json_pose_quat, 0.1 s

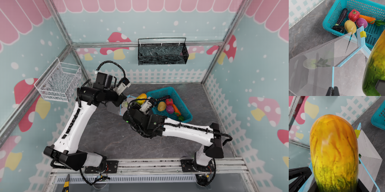R 258 75 313, 92 19 -35, -16 -64 -75, 43. L 302 143 332, 48 -49 -73, -74 -67 -4, 1. Camera -132 34 876, 63 -1 -77, -1 -100 0
{"right": {"position": [0.258, 0.075, 0.313], "rotation": [0.308, -0.768, 0.294, -0.478], "gripper": 0.043}, "left": {"position": [0.302, 0.143, 0.332], "rotation": [0.133, 0.845, -0.386, 0.345], "gripper": 0.001}}

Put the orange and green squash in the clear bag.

{"right": {"position": [0.268, 0.092, 0.314], "rotation": [0.329, -0.737, 0.322, -0.495], "gripper": 0.032}, "left": {"rotation": [0.133, 0.846, -0.385, 0.345], "gripper": 0.000}}
